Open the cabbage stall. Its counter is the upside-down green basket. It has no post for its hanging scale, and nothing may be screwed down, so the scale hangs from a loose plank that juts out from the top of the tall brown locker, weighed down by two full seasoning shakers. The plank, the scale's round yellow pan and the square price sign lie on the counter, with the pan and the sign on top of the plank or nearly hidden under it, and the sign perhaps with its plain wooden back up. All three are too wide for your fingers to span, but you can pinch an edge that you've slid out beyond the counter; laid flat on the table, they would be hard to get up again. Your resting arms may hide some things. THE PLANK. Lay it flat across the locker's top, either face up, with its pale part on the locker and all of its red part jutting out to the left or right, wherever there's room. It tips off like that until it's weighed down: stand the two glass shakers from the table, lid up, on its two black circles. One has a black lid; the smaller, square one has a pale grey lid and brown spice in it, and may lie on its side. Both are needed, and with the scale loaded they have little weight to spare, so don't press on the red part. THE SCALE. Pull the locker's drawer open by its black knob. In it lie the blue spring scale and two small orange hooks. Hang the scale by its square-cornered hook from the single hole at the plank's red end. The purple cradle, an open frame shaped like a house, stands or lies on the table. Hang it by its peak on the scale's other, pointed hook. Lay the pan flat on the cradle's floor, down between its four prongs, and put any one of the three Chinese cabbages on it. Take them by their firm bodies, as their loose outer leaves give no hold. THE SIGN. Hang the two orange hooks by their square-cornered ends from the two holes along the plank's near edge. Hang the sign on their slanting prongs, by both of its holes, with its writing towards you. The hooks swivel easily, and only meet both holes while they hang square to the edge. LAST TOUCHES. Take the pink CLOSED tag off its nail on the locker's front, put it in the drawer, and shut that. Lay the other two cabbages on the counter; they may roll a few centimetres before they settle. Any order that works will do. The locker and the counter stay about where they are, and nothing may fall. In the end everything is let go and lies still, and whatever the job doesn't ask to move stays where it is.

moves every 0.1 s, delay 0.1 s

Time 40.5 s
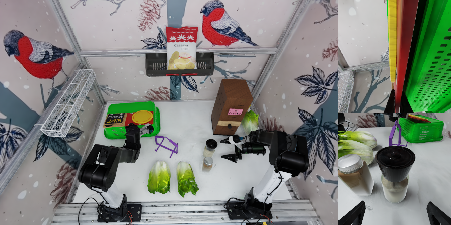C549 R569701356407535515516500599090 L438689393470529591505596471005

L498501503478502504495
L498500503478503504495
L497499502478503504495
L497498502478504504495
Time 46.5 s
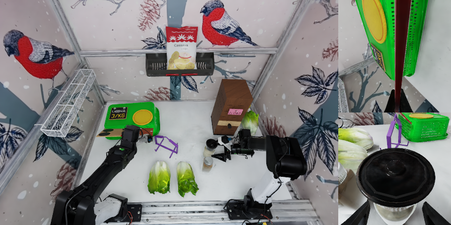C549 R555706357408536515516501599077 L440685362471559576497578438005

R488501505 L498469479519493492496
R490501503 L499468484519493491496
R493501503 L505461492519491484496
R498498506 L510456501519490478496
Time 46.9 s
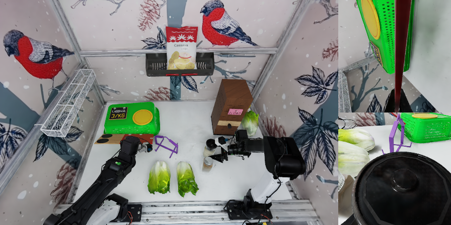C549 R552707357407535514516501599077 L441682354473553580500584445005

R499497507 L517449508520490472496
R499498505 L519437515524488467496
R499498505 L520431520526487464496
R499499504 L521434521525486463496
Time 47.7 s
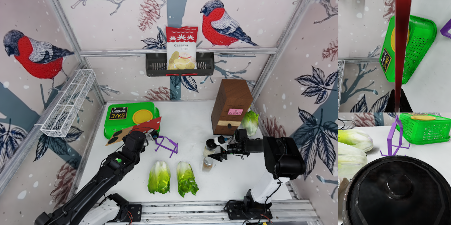C549 R552707358407534515516500599077 L456663358487546588545582464005

L523440518520488461496
L523440518519489461496
L523442518518489460496
L523442518518489459496
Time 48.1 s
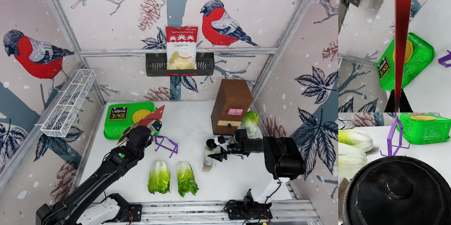C549 R552707358407534515516499599077 L463656361492543590564571472005

L524441518518489459496
L525441518518490458496
L525440518518490458496
L525439518518490457496
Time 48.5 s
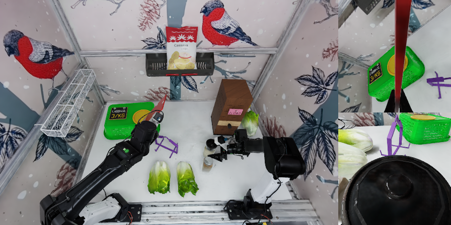C549 R552707358408535515516499599077 L472649364499539592583551479005

L525439519517490457496
L524439519517490456496
L524440518516491456496
L524441517516491455496
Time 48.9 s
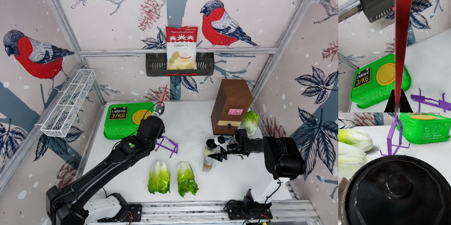C549 R552707358408535515516499599077 L480643367503535593594531485005

L525442517515492455496
L525442517515492455496
L524442516514493455496
L523442516514493455496
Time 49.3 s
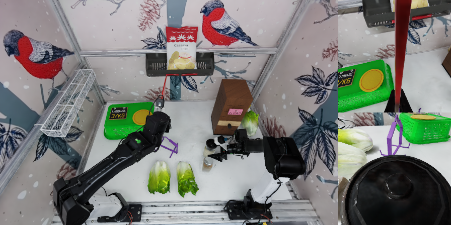C549 R552707358408535515516499599077 L488638370508531595599504490005

L523443515513493455496
L523443515513494454496
L523444514513494454496
L523445514512495454496
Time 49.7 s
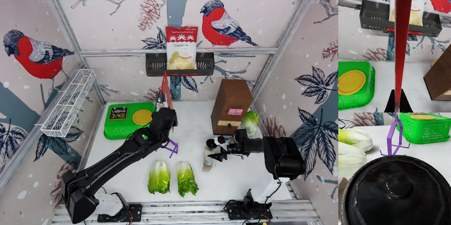C549 R552707358408535515516499599077 L496632373513526596597477493005

L523444514512495454496
L522444514512495454496
L521444513512496454496
L520444513511496454496
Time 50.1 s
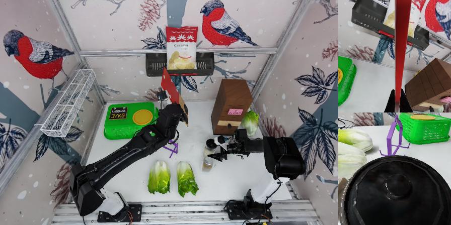C549 R552707358408535515516499599077 L506628376517519597585448495005

L520445512511497454496
L521444512510497454496
L521446512510498454496
L522447512509498454496
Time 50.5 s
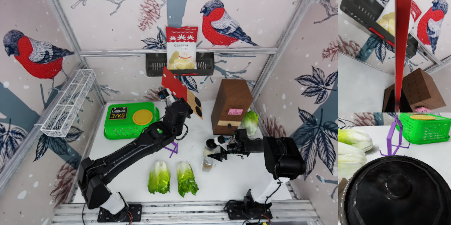C549 R552707358408535515516499599077 L513623379520513597570429495005

L524450512508499454496
L526451512508500454496
L530455512506501455496
L534458513505502455496
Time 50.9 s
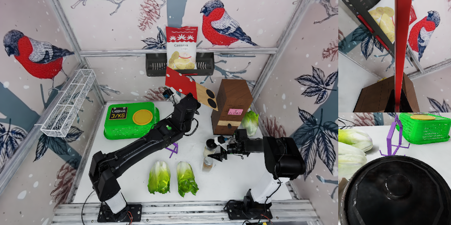C549 R552707358408535515516499599077 L523620383523508597548412496005

L537464513504503459496
L539469512503503462496
L536472511502503466496
L536475511502503470496
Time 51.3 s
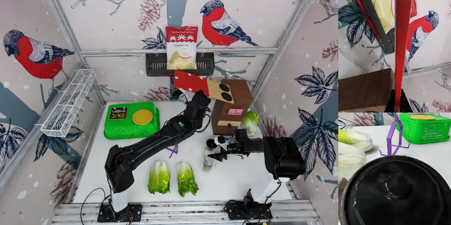C549 R552707358408535515516499599077 L538621387527505596524403498005

L536478511501503473496
L537483512501503476496
L525482509501502480496
L525487510501502481496
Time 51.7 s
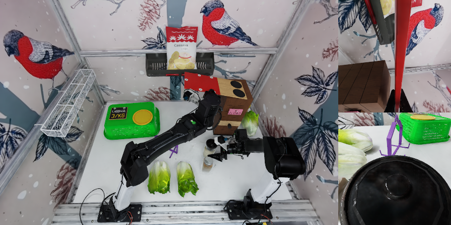C549 R552707358408535515516499599077 L548623390530505595515401501005

L525487511502502482496
L521481510503502482496
L516487512504501483496
L509489513504501485496
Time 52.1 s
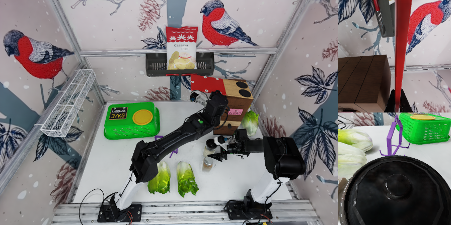C549 R552707358408535515516499599077 L555627392531507595512401503005

L505483513505500484496
L502482512506500484496
L501481510506500485496
L500483511505500486496
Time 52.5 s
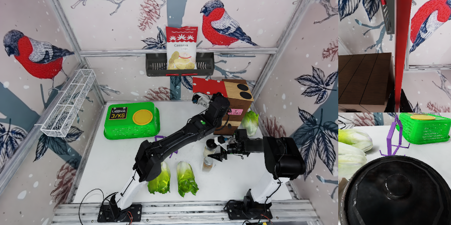C549 R552707358408535515516499599077 L557630393531507595510401504005

L499487512505500487496
L499489512505499488496
L498490513505499488496
L498492513504499489496
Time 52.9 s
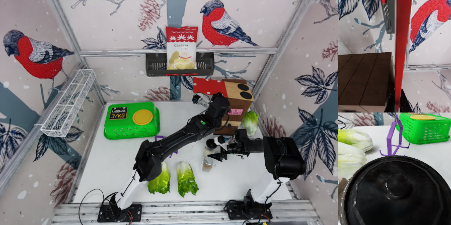C549 R552707358408535515516499599077 L558631394532506595510401503005

L498493513504499489496
L498493513504499489496
L498492512504499490496
L498492511503499490496
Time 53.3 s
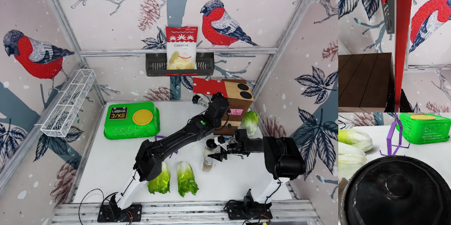C549 R552707358408535515516499599077 L558631395532506595509400503005

L498491511503499490496
L498491511503499490496
L498491511503499490496
L498490509503499491496
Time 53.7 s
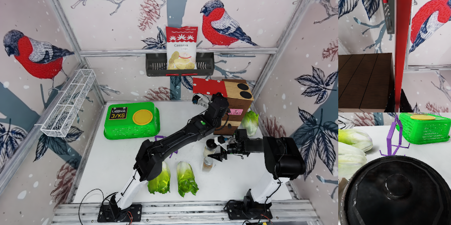C549 R552707358408535515516499599077 L558632396532505595506400503005

L498488506503499493496
L499486501503500494496
L499485499503500495496
L499485498503500496496
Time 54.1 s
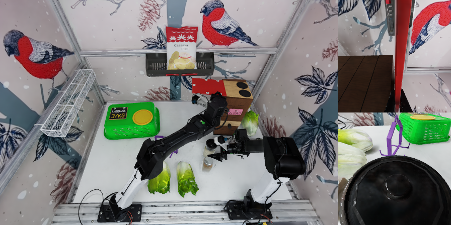C549 R552707358408535515516499599077 L558633398531503595504400502005

L499487498502500496496
L499490498502500497496
L500495498
L500498498
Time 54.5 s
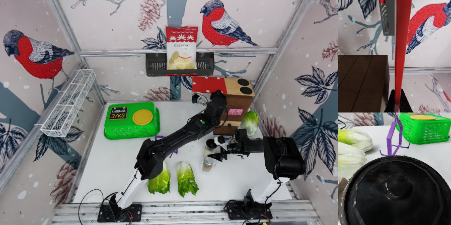C549 R552707358408535515516499599077 L557629398531500595500400500005

hold
hold
hold
L500505498500499500496
L500509496501497499496
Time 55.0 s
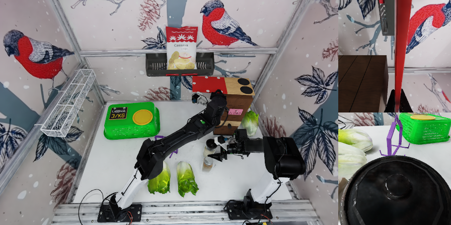C549 R552707358408535515516499599077 L557629398531500595499400500005

L499509497501497499496
L499511498
L500507497
L501508497500499501496
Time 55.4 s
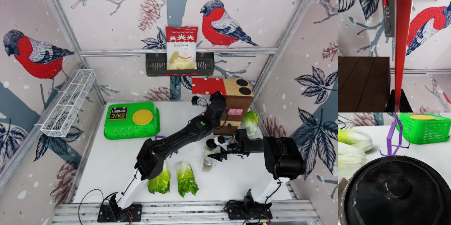C549 R552707358408535515516499599077 L557632398529499596498400499005

L501508496
L501508496
L501511497
L501509497
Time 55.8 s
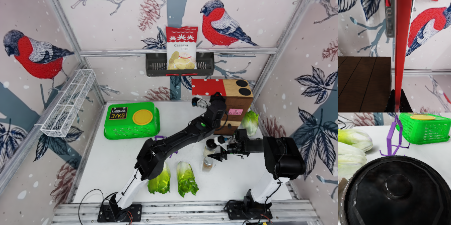C549 R552707358408535515516499599077 L557634398529499596499400499005

L500506497
L500502497
L500502497
L500503497
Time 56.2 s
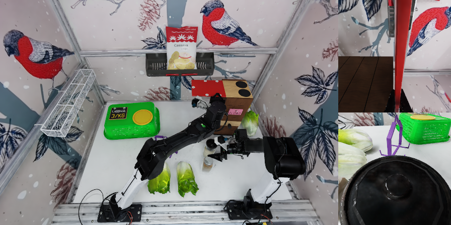C549 R552707358408535515516499599077 L557635398529499596499400499005

L500503497
L500502497
L500500498
L500500498
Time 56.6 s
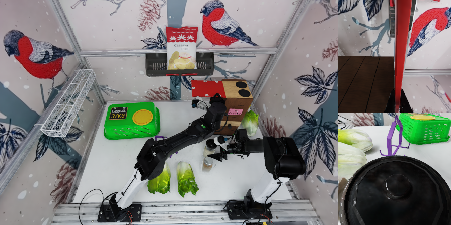C549 R552707358408535515516499599077 L557636398528499596499400499005

hold
hold
R500500500499500500460
R500500500499500500460
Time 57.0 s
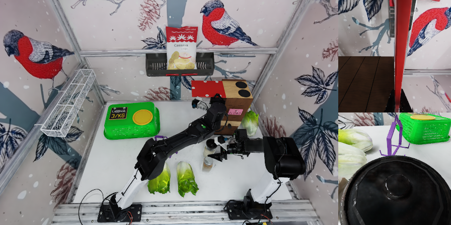C549 R552707358408535515516499599062 L557636398528499596499400499005

R500500500500500500460
R500500500500500500460
R500500500500500500460
R500499499499499500490
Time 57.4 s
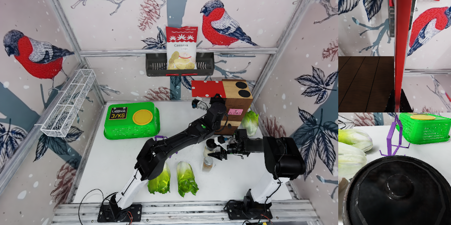C549 R552707358408535515516499599062 L557636397528499596499400499005

R500498497497499501490
R499483496497499503490
R497469495497499505490
R500455497498500505490
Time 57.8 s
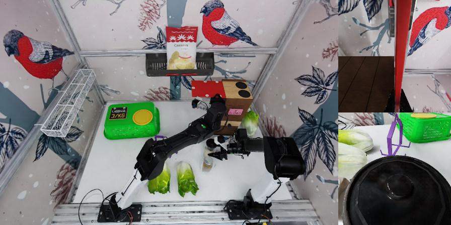C549 R552706357408536514516503599062 L557636397528499596500400499005

R502445500499502504490
R513442503498507502490
R522444502495512500490
R534448504492519498490
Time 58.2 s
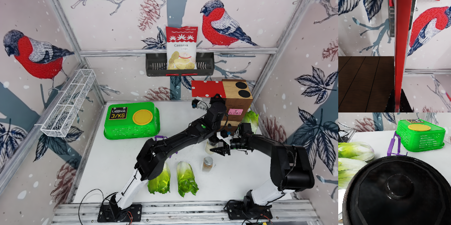C549 R555689359409537519521500598062 L557636397528499596500400499005

R539451504491523497490
R539450504490525496490
R537448504490526496490
R533442507491525495490
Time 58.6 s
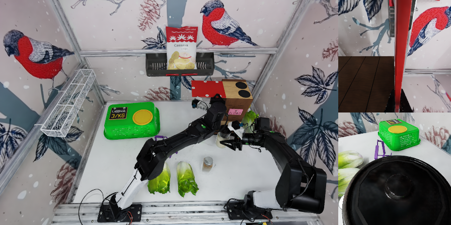C549 R568674361419544539545503589062 L557636397528499596500400499005

R531438509492525495490
R526434514494524496490
R523433517496523496490
R519432521498522497490
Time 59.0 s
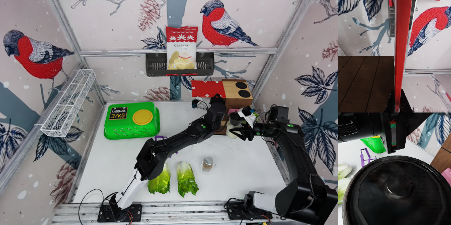C549 R577650366436552557567501575062 L557636397528499596500400499005

R517431526500521497490
R514434532502521499490
R514436536503521500490
R517437540506523502490
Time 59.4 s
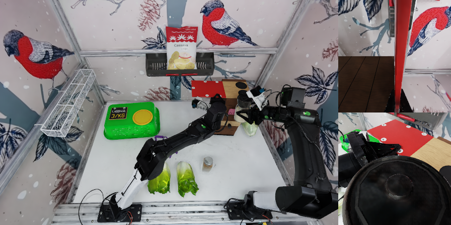C549 R580628374449552568579497561062 L557636397528499596500400499005

R521435544509524502490
R525438551513526504490
R528440557516526506490
R528452557517524506490
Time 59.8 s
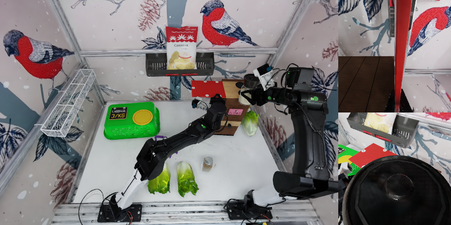C549 R585614385462548579589496545062 L557636397528499596500400499005

R527457557519521506490
R525458554520518505490
R520458543520514504490
R517459544522512503490
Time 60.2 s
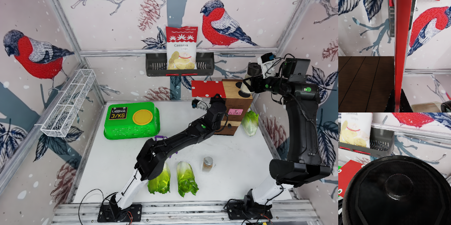C549 R591611400474542587596499529062 L557636397528499596500400499005

R514464544522510502490
R509471545520508501490
R506479545518505500490
R504483537516504500490
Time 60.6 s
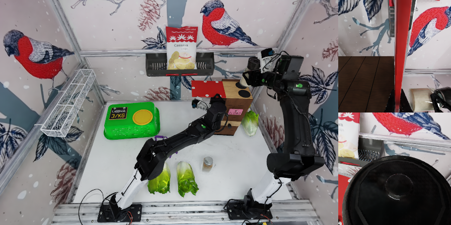C549 R592613410478538590597500523062 L557636397528499596500400499005

R503482529516503499490
R503483520516503499490
R503486515515503499490
R504489511512503499490
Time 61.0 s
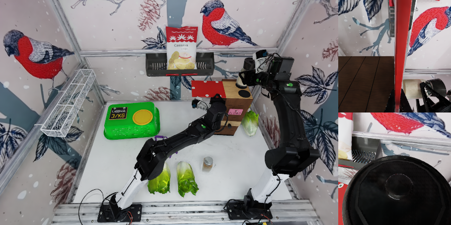C549 R592621417478538590597501523062 L557636397528499596500400499005

R504481505513503499490
R504480502511503499490
R504480502510503499490
R504484502508503500490
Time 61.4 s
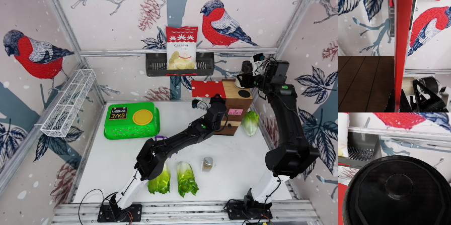C549 R592622417478537591597500523062 L557636397528499596500400499005

R505487502507503500490
R505490503506503500490
R505493503504503500490
R505496503503503500490
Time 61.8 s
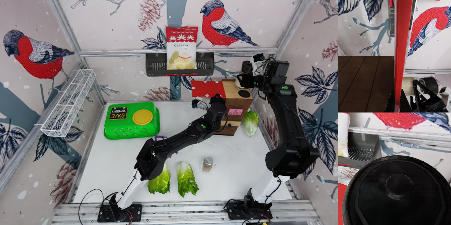C549 R592622417478536591597500523062 L557636397528499596500400499005

R505498503502503500490
R505498503502503500490
R505498503502503500490
R505498503502503500490
R505498503502503500490
R504498503502503500490
R504498503502502500490
R503498502502502500490
R503498502
R503498501
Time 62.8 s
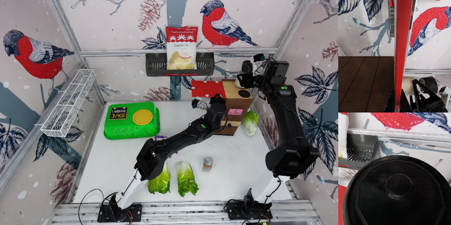C549 R592622418479535591598501522062 L557636397528499596500400499005

R502498500
R502498500
R501498500
hold
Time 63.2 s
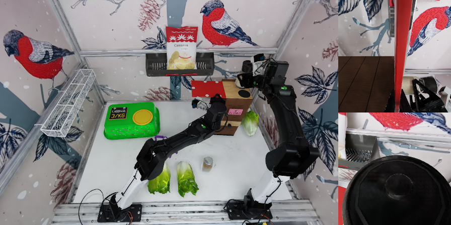C549 R593622418480535592598500521062 L557636397528499596500400499005

hold
hold
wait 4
R500498500501500500517 L500500500500500500540
R500498500501500500517 L500500500500500500540
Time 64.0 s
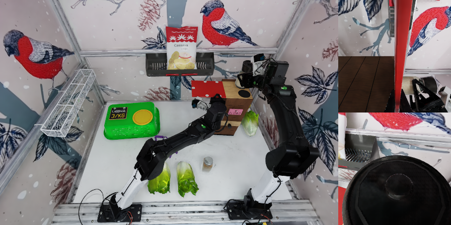C549 R593622418480535592598500521063 L557636397528499596500400499017

R500498499501500500516 L500500500500500500534
R498500498 L500500500500500500509
R498503498 L500500500500500500505
R499504499
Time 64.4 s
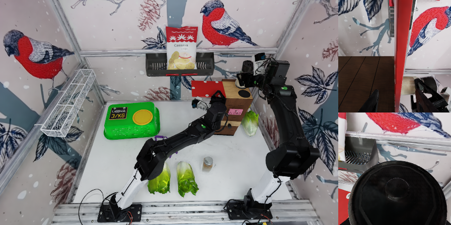C549 R593620418481533593598499520078 L557636397528499596500400499051

R499505500
R499505500
R501505495497499500500
R503504491496499500500
R504497478496499500500 L499501498
